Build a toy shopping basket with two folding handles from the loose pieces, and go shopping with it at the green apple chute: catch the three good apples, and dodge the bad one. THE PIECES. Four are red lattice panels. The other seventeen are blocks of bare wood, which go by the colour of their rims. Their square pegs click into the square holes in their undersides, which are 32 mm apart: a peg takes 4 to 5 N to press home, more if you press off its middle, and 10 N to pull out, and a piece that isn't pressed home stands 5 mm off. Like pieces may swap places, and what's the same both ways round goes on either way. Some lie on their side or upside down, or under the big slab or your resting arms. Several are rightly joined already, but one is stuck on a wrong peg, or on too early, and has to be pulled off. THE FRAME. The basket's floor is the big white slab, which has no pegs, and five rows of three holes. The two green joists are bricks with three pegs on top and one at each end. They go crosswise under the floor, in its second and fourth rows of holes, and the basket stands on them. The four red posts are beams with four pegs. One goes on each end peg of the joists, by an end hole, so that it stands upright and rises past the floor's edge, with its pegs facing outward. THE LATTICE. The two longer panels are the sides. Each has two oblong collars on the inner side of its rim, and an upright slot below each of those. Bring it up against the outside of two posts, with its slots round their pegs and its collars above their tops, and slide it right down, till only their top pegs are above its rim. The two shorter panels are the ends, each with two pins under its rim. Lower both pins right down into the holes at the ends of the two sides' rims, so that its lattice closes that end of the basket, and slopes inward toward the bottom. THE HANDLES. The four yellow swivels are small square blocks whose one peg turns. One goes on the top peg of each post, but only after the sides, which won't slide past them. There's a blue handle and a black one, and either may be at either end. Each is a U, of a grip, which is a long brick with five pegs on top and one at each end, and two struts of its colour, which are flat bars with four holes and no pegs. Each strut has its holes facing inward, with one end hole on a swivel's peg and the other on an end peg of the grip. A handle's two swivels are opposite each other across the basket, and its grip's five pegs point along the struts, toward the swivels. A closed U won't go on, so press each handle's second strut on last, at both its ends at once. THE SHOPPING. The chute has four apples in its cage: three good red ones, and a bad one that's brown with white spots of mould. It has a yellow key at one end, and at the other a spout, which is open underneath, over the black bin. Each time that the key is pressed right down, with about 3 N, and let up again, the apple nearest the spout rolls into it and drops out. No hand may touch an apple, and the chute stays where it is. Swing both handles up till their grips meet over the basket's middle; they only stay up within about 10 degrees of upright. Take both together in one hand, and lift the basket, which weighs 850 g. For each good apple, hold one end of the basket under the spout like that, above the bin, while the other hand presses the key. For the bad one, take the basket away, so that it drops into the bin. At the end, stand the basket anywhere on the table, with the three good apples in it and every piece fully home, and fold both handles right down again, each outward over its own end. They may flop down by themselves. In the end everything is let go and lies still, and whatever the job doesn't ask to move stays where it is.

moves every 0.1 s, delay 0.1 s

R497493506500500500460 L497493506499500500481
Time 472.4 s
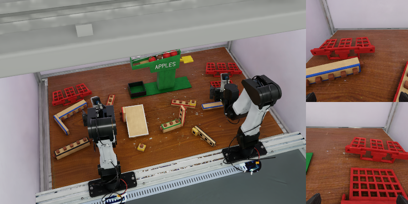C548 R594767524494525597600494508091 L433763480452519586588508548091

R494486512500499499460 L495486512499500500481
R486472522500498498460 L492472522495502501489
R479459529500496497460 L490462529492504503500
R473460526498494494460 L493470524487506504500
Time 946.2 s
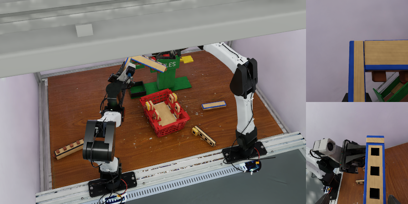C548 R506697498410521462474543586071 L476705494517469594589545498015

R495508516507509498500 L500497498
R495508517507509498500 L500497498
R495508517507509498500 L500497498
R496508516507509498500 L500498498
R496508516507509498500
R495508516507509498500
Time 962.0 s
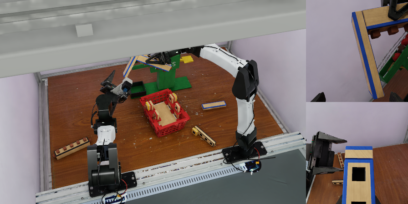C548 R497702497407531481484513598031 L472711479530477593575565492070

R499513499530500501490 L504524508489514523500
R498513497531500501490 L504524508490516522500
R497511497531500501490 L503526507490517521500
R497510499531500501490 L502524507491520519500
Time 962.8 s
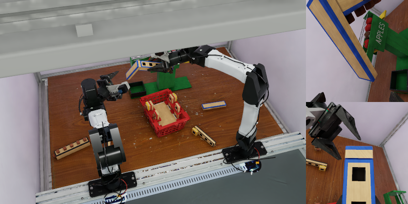C548 R499708493407538499483461591031 L470721485561506579538586465070

R498509499531501499490 L501509507498520504500
R499507500531501499490 L503507507498517502500
R499508501530501499490 L503505508498513501500
R499506503523501499490 L502504505498509500500
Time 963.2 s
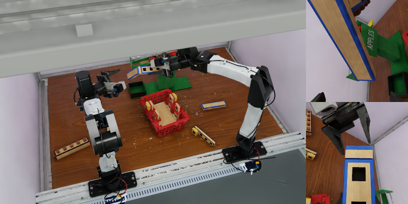C548 R500711490408539509481439577031 L470722488574509567526587459070

R499504503522501499490 L501505502497505500500
R499504503522501499490 L500505500497503499500
R499505501519501499490 L499504500497502499500
R499504501518501499490 L499504501497502499500
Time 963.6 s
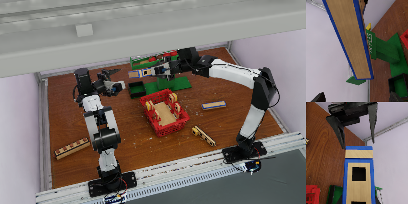C548 R501713489409539517480425563031 L471722489577510564523588459070

R500504502517501499490 L499504501496501499500
R501503502516501499490 L499504502496501498500
R501503501514501499490 L498504502496501498500
R499502502511500500490 L498504502496501498500
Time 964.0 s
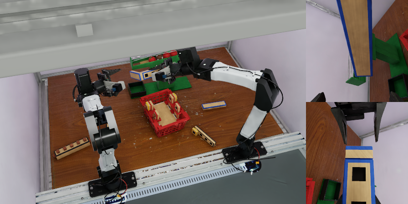C548 R502714488410538522478418552031 L471722489577510563523588459070

R497501502507500500490 L498504502496501498500
R496502503505500501490 L499504502496501498500
R496502502503500501490 L498504502497501498500
R496502502503500501490 L498504502497500498500
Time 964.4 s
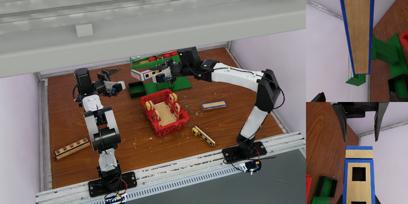C548 R502714488411537524477415548031 L471722489577510563523588459070

R496503502 L498504502497500498500
R496503502 L498504502496500498500
R496503501 L498505502496500498500
R496503501 L498505502496500498500
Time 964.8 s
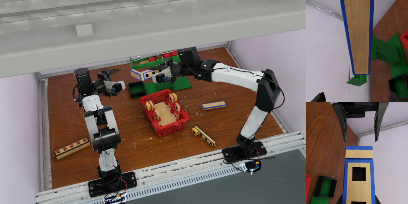C548 R502713488410537525478415547031 L471722489577509563522588459070

R496503501 L498505502496500498500
R497503501 L498505502496500498500
R497503501 L498505502496500498500
R497504501 L498505502496500498500
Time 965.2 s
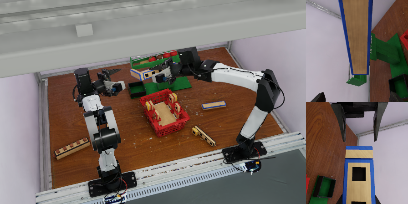C548 R502713489410537525478414547031 L471722489577510563523588459070

R497504501 L499503501497501499500
R497504501
R497504501
R497504501
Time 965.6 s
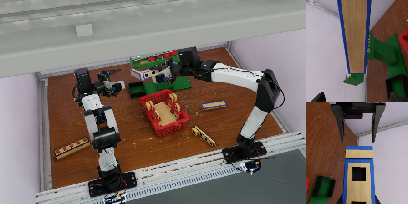C548 R502713489410536525478414546031 L471723489577511562524587456070

R497504501
R497503500
R497504500
R497504500
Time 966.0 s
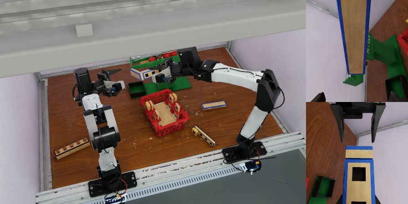C548 R502713489410536525478414546031 L471723489578511562523587456070

R497504501
R497504501
R498504501
R497504501
R497504501 L503501503
R498504501 L506501505
R498504501 L512502510
R497504501 L515502513500499501500
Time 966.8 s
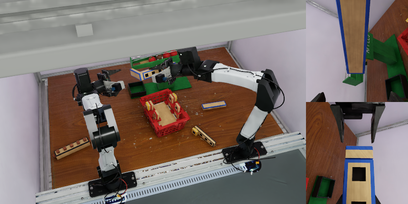C548 R502713489410536525478414546031 L471723489578511562523587456070

R497504500 L519503516
R498504501 L517502517500497502500
R497504501 L511500515501496502500
R497504501 L508499514501496502500
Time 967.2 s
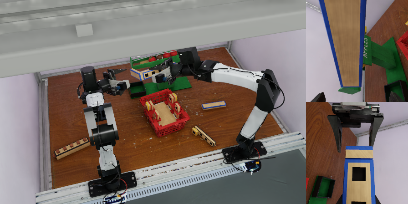C548 R502713489410536525478414546031 L477725492579512560522586454070

R497504501 L507499513501496501500
R497504501 L508499512501497501500
R497504501 L506499509501497501500
R498504500 L506498509501497501500
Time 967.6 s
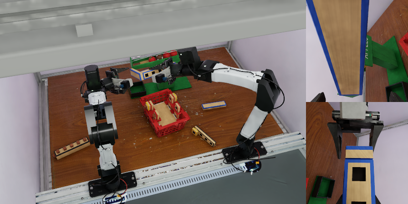C548 R502713489410536525479414546031 L479726495578513561521586454070

R498505500 L506498509501497501500
R498505500 L507498509
R498505501 L506499508
R499504501 L506499508
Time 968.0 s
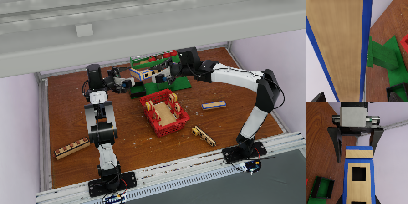C548 R502713488410535525479413545031 L481726496578514561521586454070

R499504501 L505498507
R499505501 L503498506
R499505501 L502497505
R499505501 L502497504
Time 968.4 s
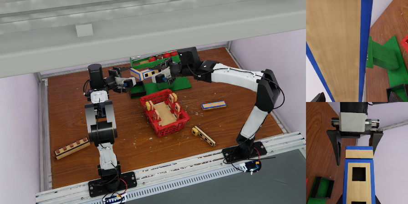C548 R502713488410535525479413545031 L481726497578514561521586454070

R499505501 L502497504
R499504501 L502497504
R499504501 L502497504
R499504501 L502497504
R499504501 L502497504
R499504501 L502498504
R499504501 L502498503
R499504501 L501499502
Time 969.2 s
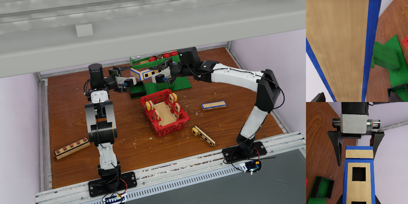C548 R502713488410535525479413545031 L482726498577514562521587455070

R499504501
R499503501
hold
hold
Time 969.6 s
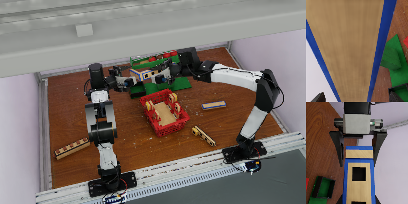C548 R501714489410536525478414546031 L482726498577513563521587455070

hold
hold
hold
L500501500500500500460
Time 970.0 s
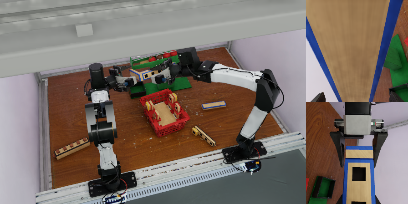C548 R501714489410536525478414546031 L482725498576513563521587456070

L500501500500500500460
L500501500500500500460
L500501499499500500468
L500501499499500500470
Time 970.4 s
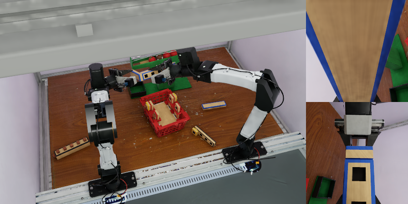C548 R501714489410536525478414546031 L482725498576513563521587456031

L500501499499500500470
L500501499499500500470
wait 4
R500499500500500500520
R500499500500500500520
R500499500500500500518
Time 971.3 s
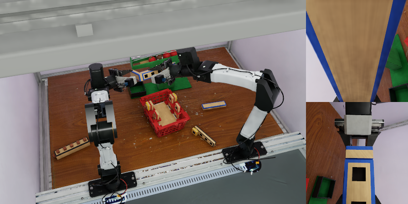C548 R501714489410536525478414545041 L482726498576514563522587455030

L500498500
R501502499 L501496500
R501502499 L501496500
R501502499 L501496500
R501502499 L501496500
R506500498 L501496500
R511498496 L500496500
R517496495 L500496500
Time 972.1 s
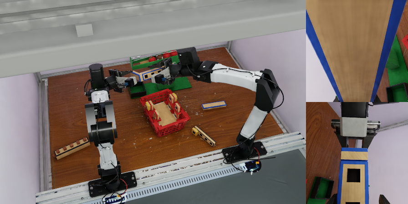C548 R501714489410535525479413545050 L482727498576515563522586454030

R521493493 L500496500
R521493492 L500496500
R517499494 L500496500
R515501497 L500497500
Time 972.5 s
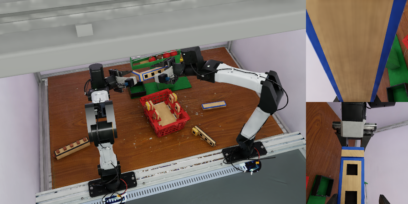C548 R505711487410535525479413544050 L482726498576514563522586454030

R514502497 L500498500
R516502496 L500498500
R516501495
R516501495
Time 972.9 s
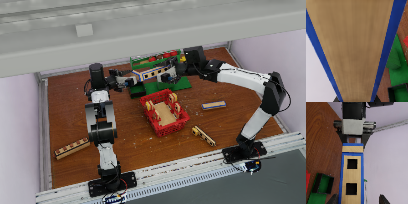C548 R507709486410535526479413544050 L482726498576514563522587455030

R514503496
R511506496498499498500
R508508497498499497500
R507509497498499497500
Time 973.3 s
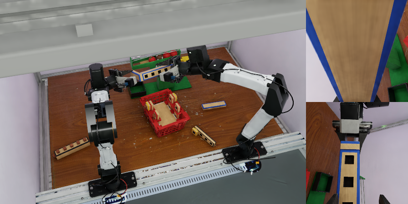C548 R509708486410534526480412544050 L482726498576514563522587455030

R506508497498500498500
R506507497
R506507498
R506506498
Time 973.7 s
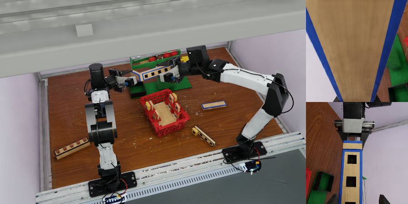C548 R510708486410535526479413544050 L482726499576514563522587455030

R506505498
R506505498
R506505498
R505504498
R503503498
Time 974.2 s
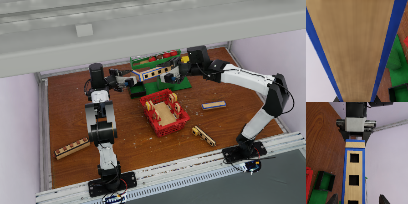C548 R510709486410535526479413544050 L482726498576514563521587455030

R502502499
R501503499
R501503499
R501503499
R501502499
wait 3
R502499498496501500517
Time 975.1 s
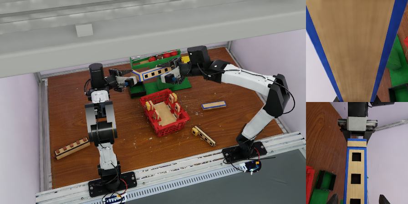C548 R511710485410536526478413545050 L482726498576514563521587455030

R504498496493502500517
R506495494488505501509
R507491491485508502500
R507489490481510503500 L496504495498500499490
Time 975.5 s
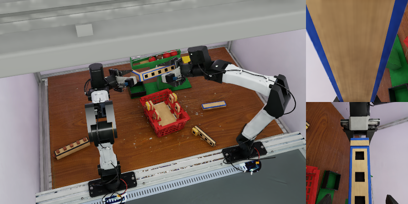C548 R513710484411538525479417551066 L482726498576514563521587455030

R507487490479513503500 L492508491495501499490
R505487489478514503500 L490514484490501497490
R505489489478515503500 L488520479486501495490
R505493490477516502500 L493525476481502492490
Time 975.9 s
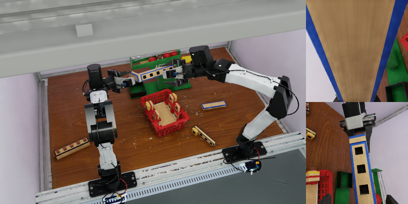C548 R515709481413542526486429569066 L480727497577515562522585452030

R506496492477518502500 L499530472478503489490
R505498493478519501500 L505534472475503487490
R505499493478519501500 L508535472474502486490
R505499493479520501500 L510532474474501485490
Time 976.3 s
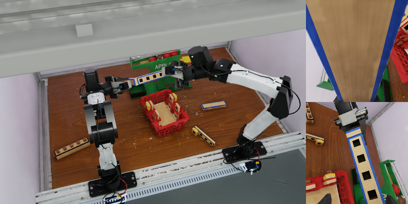C548 R516710477417548528497446584066 L478734492579520559528574438030

R504500494479520501500 L511531474473501485490
R503503494480521500500 L513529475473501485490
R503505495481522500500 L514529475473502486490
R501509495481523499500 L516530475473502486490
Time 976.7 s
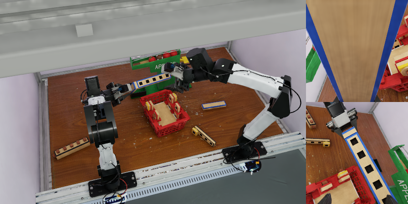C548 R518711474422555532513464592066 L480742487581523555535555424030

R501512495482524498500 L517531474472502485490
R501513496483525498500 L519532473471502485490
R502513496484525499500 L520532473471502485490
R502513497486527499500 L519530475472502487490
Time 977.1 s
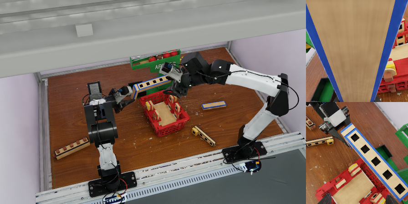C548 R519716470431563535530481593066 L483748482583526550541534415030

R501513496487527500500 L517528475473502487490
R500513496489528500500 L515524478478501489490
R501513496491529500500 L515522480481501490490
R501513496493530501500 L517519486486502493490
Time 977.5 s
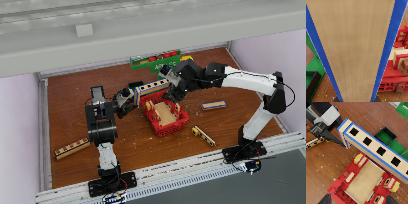C548 R519721467441569541551493586066 L486754478585528545543513411030

R501513496495531502500 L517515492490502495490
R500514496498531503500 L512512494494502496490
R499514496501532504500 L507511494495501497490
R498515495504531506500 L504510494496500498490
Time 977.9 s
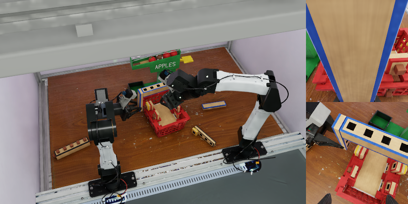C548 R519727463452573549571499571066 L490756477587528542542505409030

R497515494507531508500 L504509493496500498490
R495518493511529510500 L504509492496501499490
R493522492514528512500 L504509492496501499490
R492530495517522511500 L504509492496501499490
